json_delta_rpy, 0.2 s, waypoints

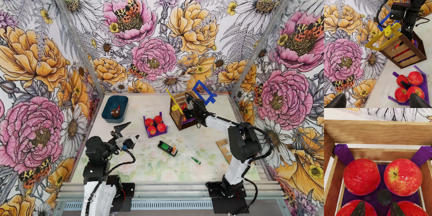R 478 -120 114, 72 31 -61, 39 -92 0, 32. L 209 198 295, 73 -69 -4, -48 -46 -75, 77. Camera -138 63 879, 64 -1 -77, 0 -100 1

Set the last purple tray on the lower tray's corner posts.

{"right": {"position": {"x": -51.2, "y": -22.8, "z": 44.2}, "rotation": {"roll": -0.1, "pitch": -0.8, "yaw": 0.0}}, "left": {"position": {"x": 0.0, "y": 0.0, "z": 0.2}, "rotation": {"roll": 0.1, "pitch": -0.1, "yaw": 0.0}, "grip": 0.83}}
